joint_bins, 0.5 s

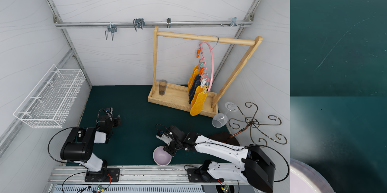R joints 52 70 36 -32 -12 2, 137 -77 57, 10 44 -89, 80 -56 -19, 14. L joints -2 91 20 44 -1 -2, 375 296 55, 89 -1 -45, 0 -100 3, 91. Camera -130 40 866, 66 1 -75, 0 -100 -1

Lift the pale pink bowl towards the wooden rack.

128 128 130 126 129 129 3 127 126 129 125 128 128 255
